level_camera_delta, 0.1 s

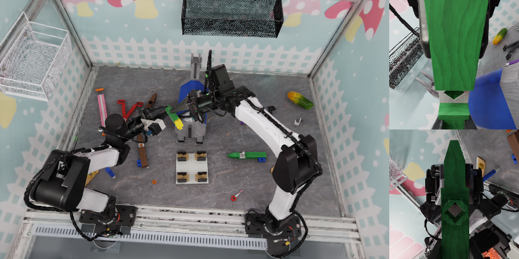R -55 669 437, -92 37 -13, 39 80 -47, 24. L -95 715 484, 83 -7 55, 37 81 -46, 18. Camera 944, 1 87 49, 100 -1 0

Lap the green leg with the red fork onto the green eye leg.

R500500500500500500476 L500500500500500500482
